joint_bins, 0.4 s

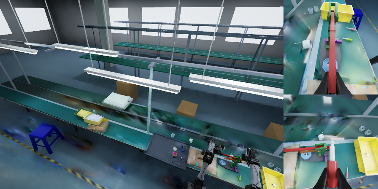R joints -5 73 94 -65 13 -1, 319 -264 359, 67 -28 -69, -23 -96 16, 17. L joints -16 132 122 -63 58 68, 434 -76 181, -10 -85 -52, -99 9 5, 12. Camera -861 589 1754, 80 25 -54, 30 -95 0

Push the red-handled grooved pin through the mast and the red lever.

128 128 128 128 128 128 0 127 129 129 127 128 125 0
